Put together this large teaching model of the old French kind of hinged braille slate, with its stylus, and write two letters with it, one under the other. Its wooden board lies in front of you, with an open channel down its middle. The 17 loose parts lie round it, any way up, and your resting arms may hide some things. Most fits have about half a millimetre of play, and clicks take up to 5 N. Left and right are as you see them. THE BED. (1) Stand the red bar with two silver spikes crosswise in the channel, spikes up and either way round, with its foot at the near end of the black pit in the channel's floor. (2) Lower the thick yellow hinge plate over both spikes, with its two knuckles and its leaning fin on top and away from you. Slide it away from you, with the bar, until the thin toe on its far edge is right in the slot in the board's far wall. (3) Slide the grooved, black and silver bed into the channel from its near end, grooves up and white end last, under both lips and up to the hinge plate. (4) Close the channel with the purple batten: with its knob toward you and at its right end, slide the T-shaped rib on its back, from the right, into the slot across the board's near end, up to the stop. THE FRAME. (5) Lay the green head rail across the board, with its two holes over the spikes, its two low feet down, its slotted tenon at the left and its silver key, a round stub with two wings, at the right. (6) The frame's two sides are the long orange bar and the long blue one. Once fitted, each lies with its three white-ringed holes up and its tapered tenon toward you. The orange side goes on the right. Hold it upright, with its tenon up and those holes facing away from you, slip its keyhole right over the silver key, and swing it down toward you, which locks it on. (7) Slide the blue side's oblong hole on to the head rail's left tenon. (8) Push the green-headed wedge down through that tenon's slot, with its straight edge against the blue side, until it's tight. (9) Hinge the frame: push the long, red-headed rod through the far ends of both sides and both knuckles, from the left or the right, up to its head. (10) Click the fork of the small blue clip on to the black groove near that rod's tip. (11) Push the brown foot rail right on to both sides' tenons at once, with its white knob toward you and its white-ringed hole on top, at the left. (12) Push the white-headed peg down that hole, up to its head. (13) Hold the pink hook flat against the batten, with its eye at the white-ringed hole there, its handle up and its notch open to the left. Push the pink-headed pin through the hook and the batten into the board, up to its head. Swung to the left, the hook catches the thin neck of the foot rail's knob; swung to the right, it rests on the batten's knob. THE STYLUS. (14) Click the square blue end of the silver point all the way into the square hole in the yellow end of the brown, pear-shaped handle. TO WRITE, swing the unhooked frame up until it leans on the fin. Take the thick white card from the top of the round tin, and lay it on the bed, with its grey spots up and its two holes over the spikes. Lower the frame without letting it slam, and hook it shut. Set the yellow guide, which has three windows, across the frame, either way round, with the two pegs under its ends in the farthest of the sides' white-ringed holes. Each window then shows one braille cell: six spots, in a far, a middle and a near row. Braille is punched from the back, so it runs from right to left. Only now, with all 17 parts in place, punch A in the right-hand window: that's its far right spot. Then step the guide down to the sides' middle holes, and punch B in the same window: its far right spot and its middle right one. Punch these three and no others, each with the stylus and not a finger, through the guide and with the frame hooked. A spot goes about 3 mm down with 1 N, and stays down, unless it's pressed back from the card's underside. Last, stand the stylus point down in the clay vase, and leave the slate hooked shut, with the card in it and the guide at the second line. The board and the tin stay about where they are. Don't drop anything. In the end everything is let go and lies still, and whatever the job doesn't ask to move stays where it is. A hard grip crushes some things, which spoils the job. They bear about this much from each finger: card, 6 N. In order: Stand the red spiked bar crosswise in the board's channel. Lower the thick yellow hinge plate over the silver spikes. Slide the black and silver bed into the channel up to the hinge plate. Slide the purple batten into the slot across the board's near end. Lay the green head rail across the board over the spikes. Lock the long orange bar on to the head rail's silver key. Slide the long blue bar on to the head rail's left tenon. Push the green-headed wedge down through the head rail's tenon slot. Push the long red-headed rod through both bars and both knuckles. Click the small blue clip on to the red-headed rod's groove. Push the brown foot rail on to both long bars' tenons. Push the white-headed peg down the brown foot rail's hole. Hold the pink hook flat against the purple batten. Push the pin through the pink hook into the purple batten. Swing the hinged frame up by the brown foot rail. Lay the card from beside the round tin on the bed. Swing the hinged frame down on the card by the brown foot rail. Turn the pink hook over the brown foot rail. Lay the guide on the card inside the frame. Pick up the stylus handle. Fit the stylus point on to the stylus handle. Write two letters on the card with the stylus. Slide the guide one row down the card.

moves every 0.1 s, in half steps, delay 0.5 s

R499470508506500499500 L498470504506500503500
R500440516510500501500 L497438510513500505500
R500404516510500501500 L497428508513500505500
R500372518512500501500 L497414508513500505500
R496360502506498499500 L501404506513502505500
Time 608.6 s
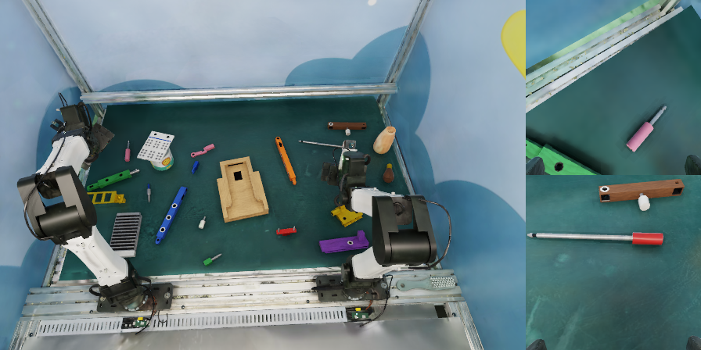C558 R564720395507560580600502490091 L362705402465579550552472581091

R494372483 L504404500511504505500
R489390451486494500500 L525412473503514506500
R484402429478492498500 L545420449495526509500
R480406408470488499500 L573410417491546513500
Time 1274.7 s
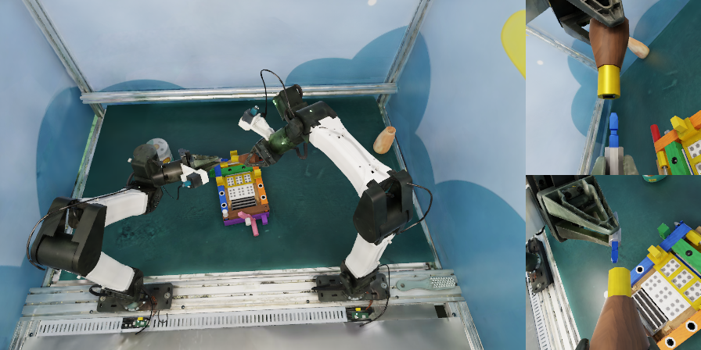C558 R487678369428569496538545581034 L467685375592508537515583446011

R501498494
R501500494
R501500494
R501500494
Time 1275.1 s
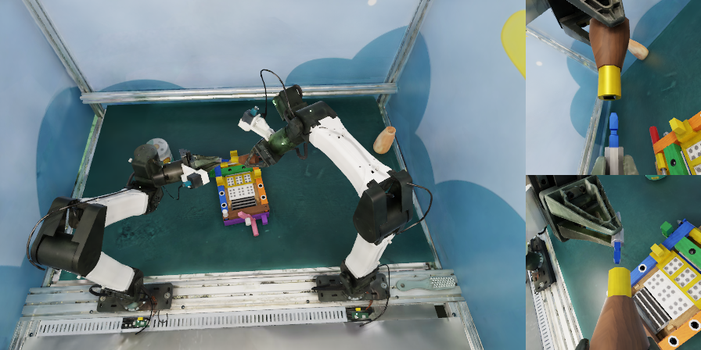C558 R487678368428569495538546581034 L468685375593508537515582445011

R501500494
R502500496
hold
hold
hold
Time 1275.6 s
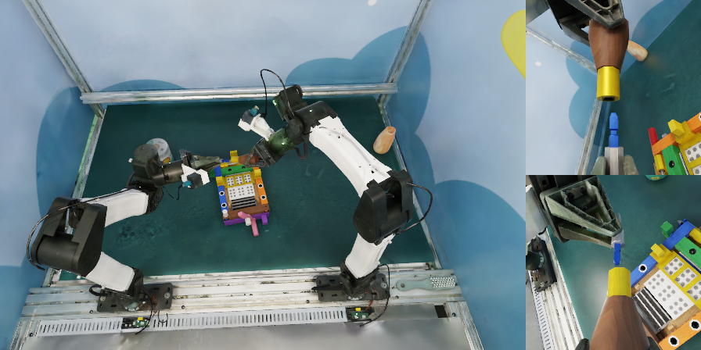C558 R487678368428569495538546580034 L468685374593508536515582444011

hold
L500498500
R498500500 L500500500
R494502501
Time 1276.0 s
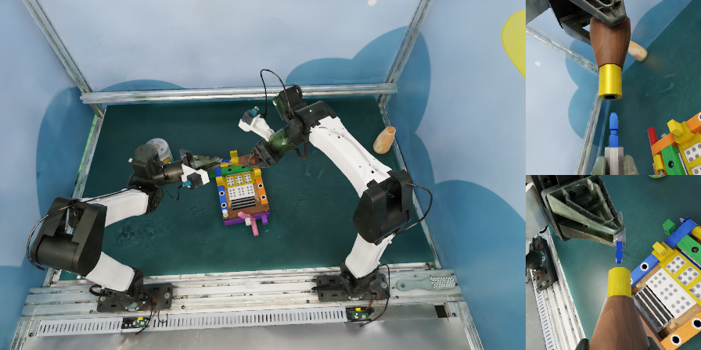C558 R487678367428569494538547580034 L468685374593508536515582444011

R492504501
R490506503500502500490
R492506505
R495506507
R497508506
R497508506
R497508506
R499508506
R499508506
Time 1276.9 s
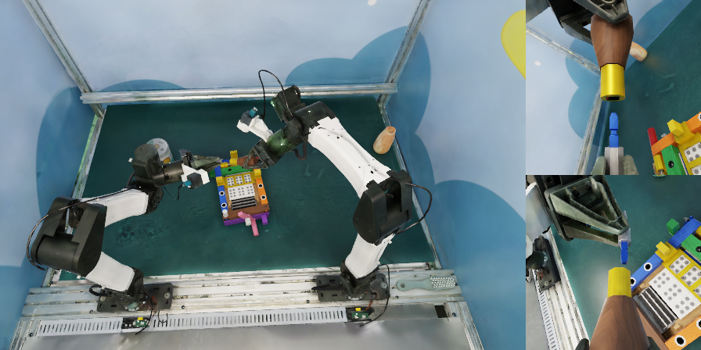C558 R487678367428569493538547580034 L468685374593508536515581444011

R499508506
R499508506
R499508506
R499508506
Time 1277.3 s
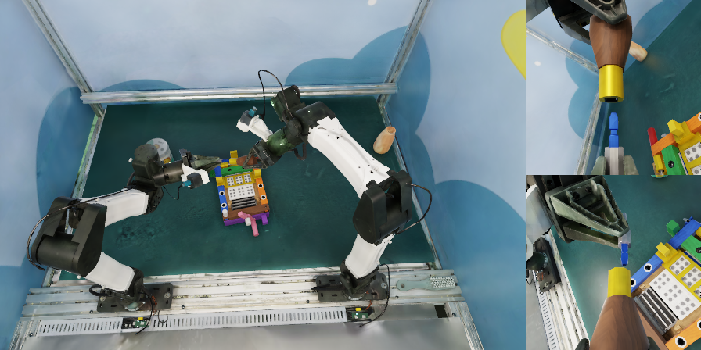C558 R486678367428569493538547579034 L468685374593508536515582444011

R500510504
R500510502
R502510500
R502510500
R502510500
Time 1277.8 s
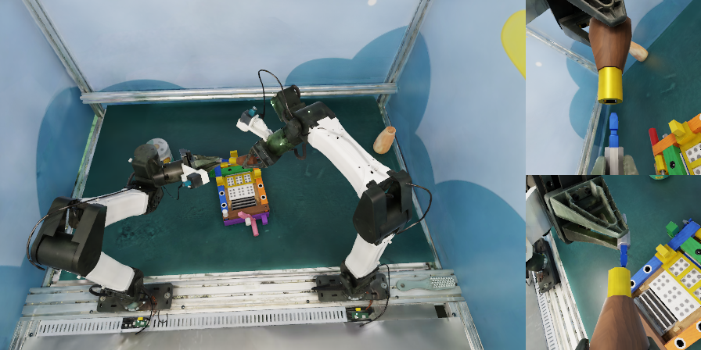C558 R486678367427569494538547580034 L468684374593507536515582445011

R502510500
R502510500
R502510500
R504510500
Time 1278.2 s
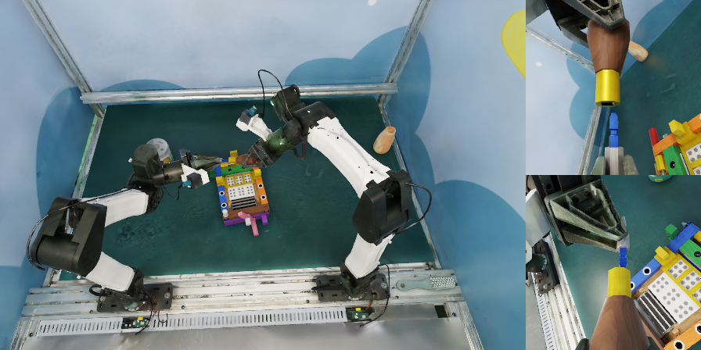C558 R486678368427568494537547580034 L468684374593507536515582445011

R504510502
R502506502
R502504502
R502504502
R502504502
R502504502
R502504502
R500504502
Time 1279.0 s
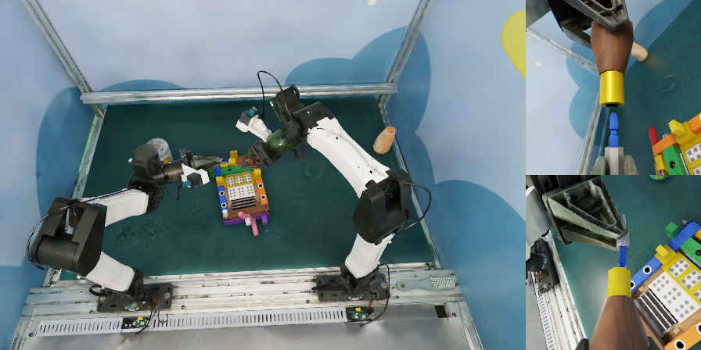C558 R486679367428569494538547580034 L468685374593508536515582444011

R500504502
R498504502500502496490
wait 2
R502498504
R502496504
R502494502
R502494502
R502494502
R502494502
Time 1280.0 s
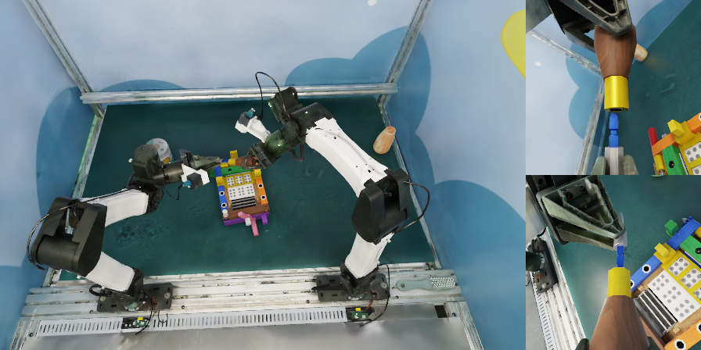C558 R485680367428570494539547579034 L468685374593508536515582444011

R502494502
R500494502
R500494502
R500494502
R500494502
R500494502
R500494502
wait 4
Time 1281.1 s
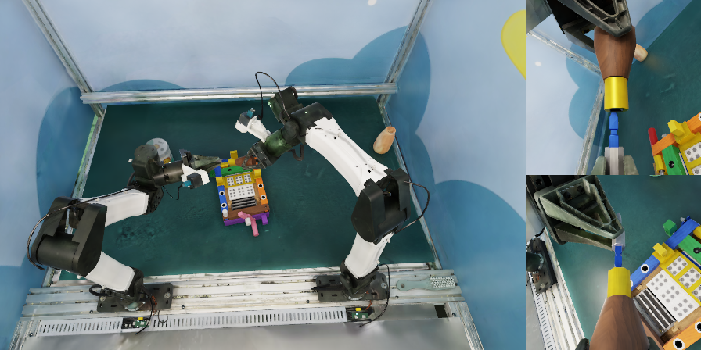C558 R485680368429570494539547579034 L468685374593508536515582444011

hold
R500500500
R496502502
R494504503
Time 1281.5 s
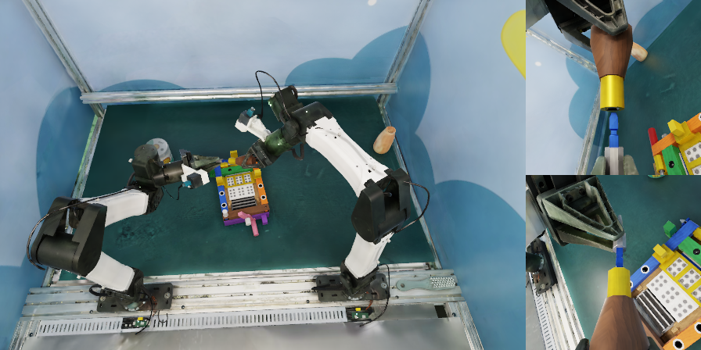C558 R485679368429570494539547579034 L468685374593508536515582444011

R492504503
R490502503
R490500503
R490500503
R492498501
R492498501
R492498501
R492498501
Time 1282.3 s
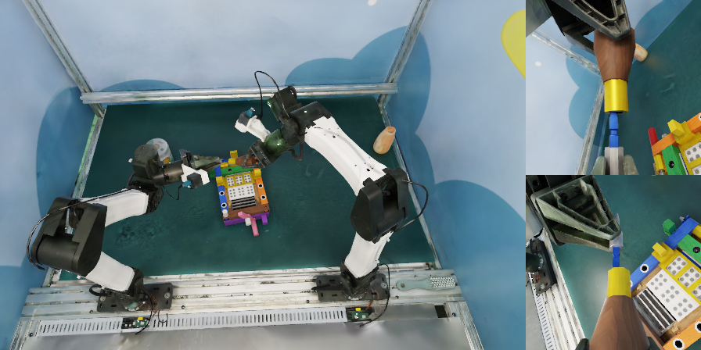C558 R485680368429570494540547579034 L468685374593508536515582444011

R492498501
R492498503
R492498501
R492498503
R494498503
R494498503
R494498503
R494498501
R494498503
R494498503
R496500502
R496498502
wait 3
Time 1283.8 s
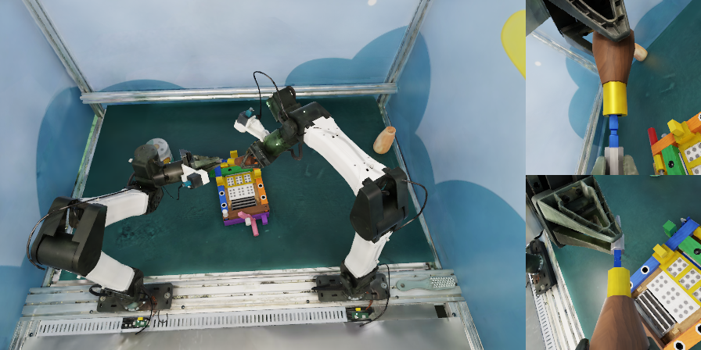C558 R484680368429570494540547579034 L468685374593508536515582444011

hold
R494500503
R490500503
R486502504
R485504506
R488504503
R492502503
R492504501
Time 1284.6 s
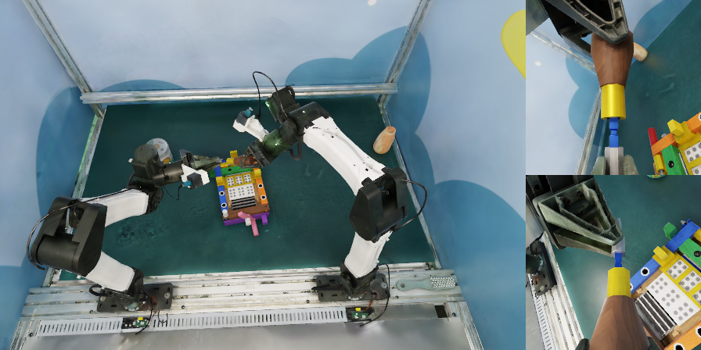C558 R484680368429570494539547579034 L468685374593508536515582444011

R492504501
R492504501
R492504501
R492504501
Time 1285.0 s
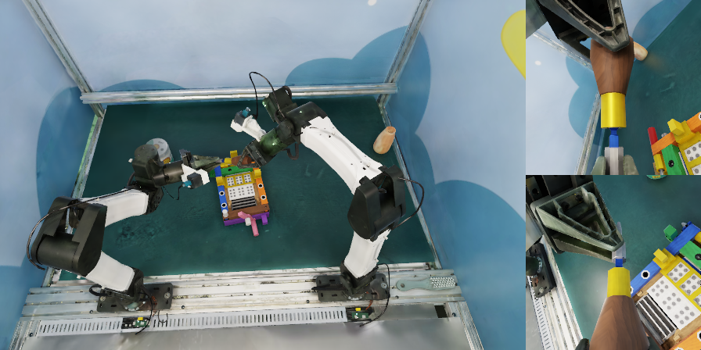C558 R482681369429570494540547579034 L468685374593508536515582444011

R494502501
R494502501
R496502500
R496502500
R494502501
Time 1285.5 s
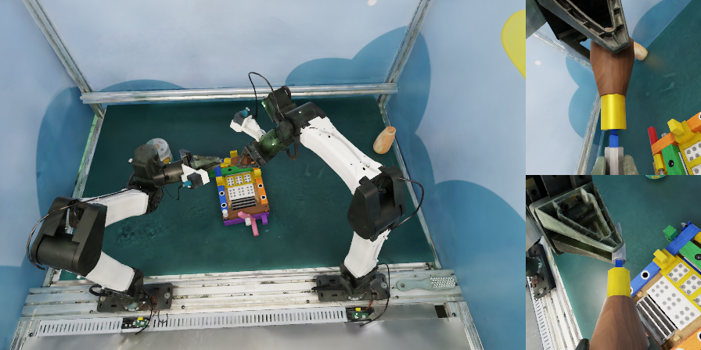C558 R482681369429570494540547579034 L468685374593508537515582444011

R496502500
R496502500
R496502500
R496502500
R494502501
R496502500
R496502500
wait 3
R502500502
R504502504500502502490 L498500500
R498502502500500504490 L504496496502504498491
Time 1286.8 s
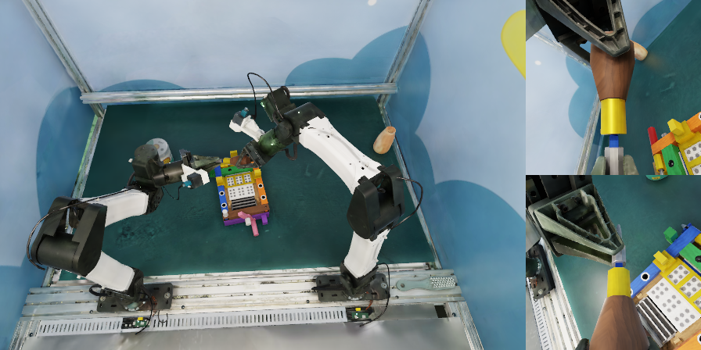C558 R481681369429570494540546579034 L468685374593508537515582444011

R494502503 L507492489502506498491
R490502503503498506490 L512488485504510498491
R487502506503498506490 L516486480506512497491
R485504508503498506490 L516486478504514498491
R485504508 L518486478504514498491
R485504508 L516486478504514498491
R483504508 L516486478504514498491
R483504510 L516486478504514498491
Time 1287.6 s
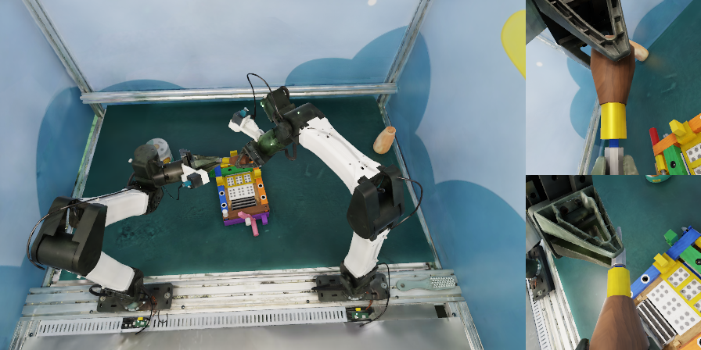C558 R481681369428570495539546580034 L468684374593507536515582445011

R481506510 L516486478504514498491
R481504510505498506490 L516484478506514497491
R481502510505498506490 L518484478506514497491
R487502510502500504490 L512486485506510497491
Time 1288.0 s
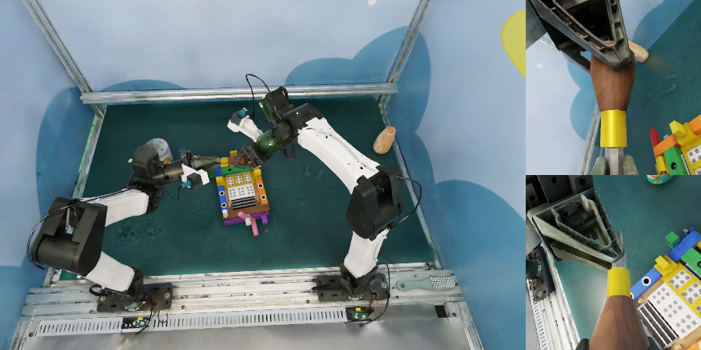C558 R480681369428569495539546580034 L468684374593507536515582445011

R491502509 L509488489504508498491
R493502511 L505490491504506498491
R495502509502500502490 L503494494502504498491
R497502506 L500496498500502500491
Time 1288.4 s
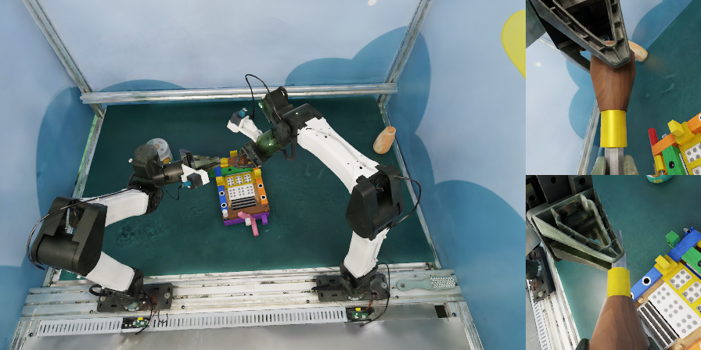C558 R480682369428569494539547579034 L468685374593507536515582444011

R499502506 L500496498
R501502506500502500490 L498498500500500500491
R502502504 L496502502498498500491
R502502504 L496500502
R502502504 L496500502
R502502504 L496502502
R502502504 L496502502
R502502504 L496500502
R502502504
R502502504
R502502504
R502502504
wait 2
R499504492496498498528
R500506484494498497528
R500508482492498497519
R506508481491498495500 L498498504
R506510481491498495500 L498496504
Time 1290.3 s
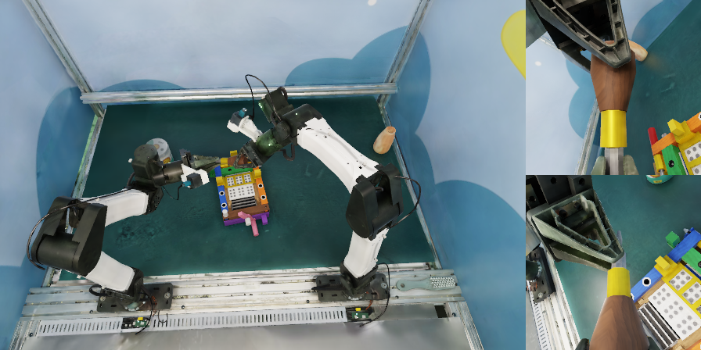C558 R480682370428569494539547579034 L468685374593508536515582444011

R506510481491498495500 L498496504
R504508485494500501500 L498496504
R503506492498504504500 L498496504
R503500492504508514500 L498496504
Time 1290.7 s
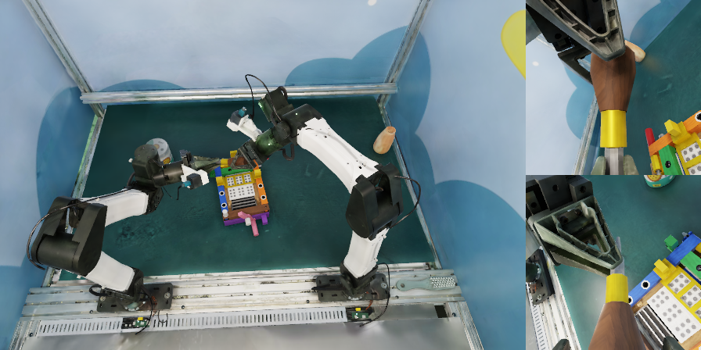C558 R479681370427569495539546580060 L468685374593508535514581443011

R503484494511514523500 L498496504
R503466494518518534500 L498496504
R496452498525520542500 L498496504
R490450503527522545500 L498496504
R487450508527522547500 L498496504
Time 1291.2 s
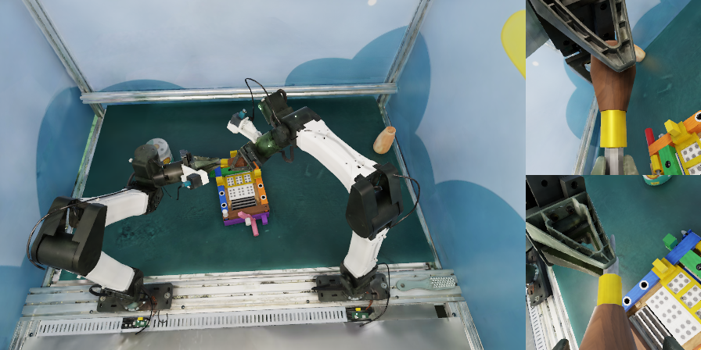C558 R479685371427568496540547579060 L468685374593508535514581443011

R487452510527522547500 L498496504
R489448513529524547500 L498496502
R489444513531524547500 L500496502
R489440513531526547500
